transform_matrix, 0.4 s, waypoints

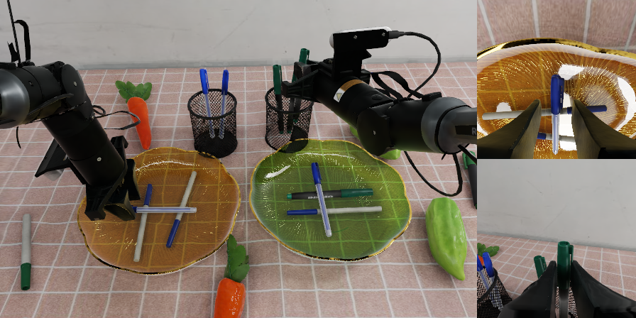R 585 -80 154, 92 34 -20, 33 -94 -9, 14. L 403 207 31, 2 -21 -98, 100 -4 3, 31. Camera 6 26 517, 71 1 -70, -1 -100 -3
right matrix: 0.221 0.331 0.918 0.585 -0.011 -0.940 0.341 -0.080 0.975 -0.085 -0.204 0.154; gripper: 0.014
left matrix: 0.047 0.999 0.020 0.403 0.976 -0.042 -0.214 0.207 -0.213 0.030 -0.977 0.031; gripper: 0.031

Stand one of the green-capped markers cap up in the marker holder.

right matrix: 0.241 0.323 0.915 0.585 -0.009 -0.942 0.335 -0.084 0.971 -0.089 -0.224 0.128; gripper: 0.000
left matrix: 0.057 0.998 0.021 0.401 0.976 -0.051 -0.214 0.208 -0.212 0.032 -0.977 0.024; gripper: 0.023
